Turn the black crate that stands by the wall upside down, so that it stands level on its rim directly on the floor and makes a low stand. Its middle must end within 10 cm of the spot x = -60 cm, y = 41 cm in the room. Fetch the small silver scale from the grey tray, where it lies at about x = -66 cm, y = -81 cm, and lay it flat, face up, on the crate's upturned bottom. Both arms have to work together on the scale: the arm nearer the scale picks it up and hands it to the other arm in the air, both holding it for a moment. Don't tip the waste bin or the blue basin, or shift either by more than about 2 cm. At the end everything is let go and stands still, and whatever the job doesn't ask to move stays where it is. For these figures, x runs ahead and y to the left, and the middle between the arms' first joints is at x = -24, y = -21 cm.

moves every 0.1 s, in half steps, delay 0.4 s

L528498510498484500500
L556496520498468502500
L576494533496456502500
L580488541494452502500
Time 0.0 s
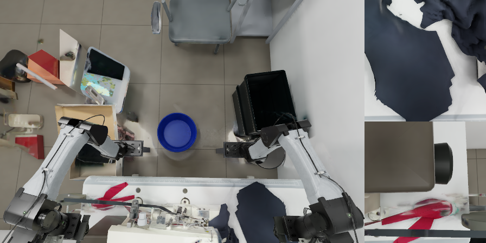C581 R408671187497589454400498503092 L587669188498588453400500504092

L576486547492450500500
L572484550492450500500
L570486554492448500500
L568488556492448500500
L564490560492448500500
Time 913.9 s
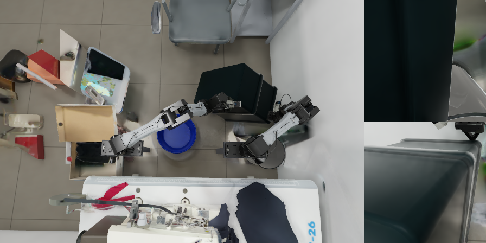C581 R579788327579556522507529404041 L656839311503600498595497470000

R482526534506488504500 L470512498500498510500
R482526536506488504500 L470512498500498508500
R482526534506488504500 L470510498500498508500
R480526534506488504500 L470510498500498508500
R476528534506488506500 L470510498500498508500
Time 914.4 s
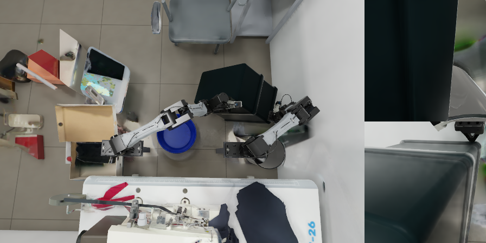C581 R580788327579556522506529404041 L657840311502600498595497470000

R476526532504488506500 L470510498500498508500
R476526528502488506500 L470510498500498508500
R478524522502490506500 L470510498500498508500
R482518516500492506500 L470510498500498508500
R484516514500494504500 L470510498500498508500
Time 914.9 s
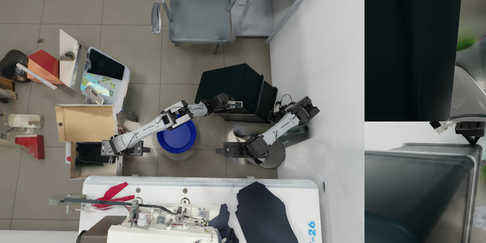C581 R581787327580555523506530405041 L657840310502600498595498470000

R486510512 L470510498500498508500
R490506510 L470510498500498508500
R492504508 L470510498500498508500
R496498504 L470510498500498508500
R502490500 L470510498500498508500
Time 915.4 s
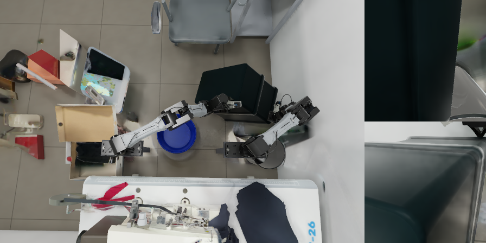C581 R580790328578556527509532406041 L657840310502600498595498470000

R508484498 L470510498500498508500
R510480498 L470510498500498508500
R510480500 L472510498500498508500
R510480500 L472510498500498508500
R510480500 L470510498502498508500
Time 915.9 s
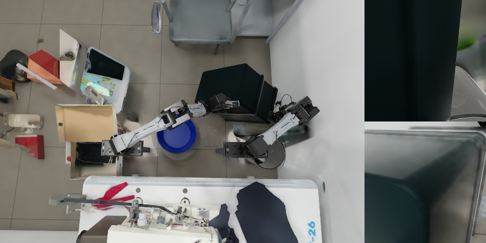C581 R577793329576558527510532406041 L657840310502600498595498470000

R510480500 L470510498502498508500
R508482500 L470510498500498508500
R508482500 L470510498500498508500
R508484500 L476508498500498506500
R510482502 L480506498
R508482502 L484506498500498504500
R508482504 L488504500
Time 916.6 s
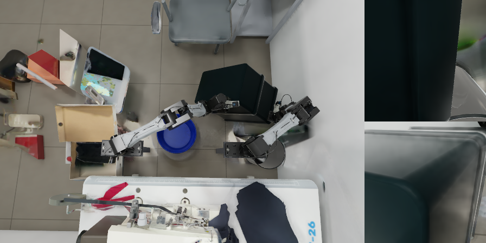C581 R577793329577558528510532406041 L657840310502600498595498470000

R508482502 L492502500500500502500
R508482502 L496502500
R508484504 L500498498
R506490502 L502494498
R502496500 L508486496
L512478496
L516466494
L520458492
L526454494
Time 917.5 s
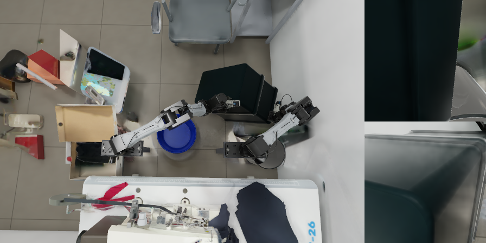C581 R578792330577557528510532406041 L656840310501600499595499470000

L532450500498500492500
L538454506498500490500
L542458508500500488500
L546460510500500486500
L546460510500502486500
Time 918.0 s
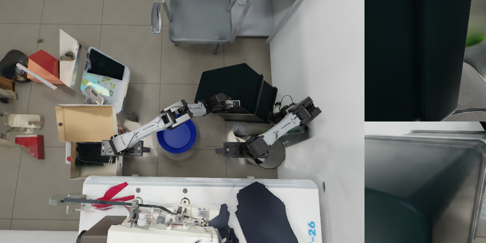C581 R578792330577557528510532406041 L654838309497600499595503470000

L548462512500502486500
L550462512500502486500
L550464512500502486500
L550466514500502484500
L546470514500500486500
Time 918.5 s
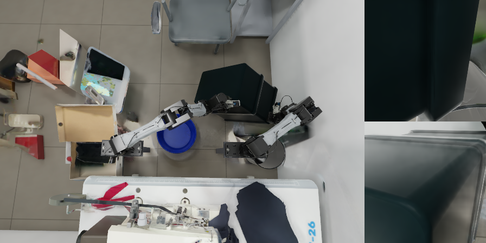C581 R578792330577557528510532406041 L653837308495600498596505471000

L532482506498500490500
L516496500
L506502498
L504504500
L502504502
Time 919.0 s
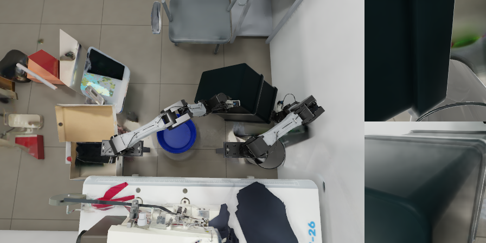C581 R578792330577557528510532406041 L657833310498600498596501471000

L502502502
hold
hold
hold
L498504500
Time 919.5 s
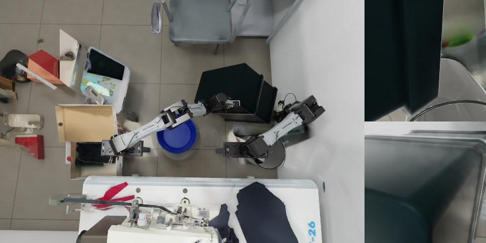C581 R578792330577557528510532406041 L658832310500600497596499471000

L496504498
L496504498
L496504498
L496504498
L494494504500500500514
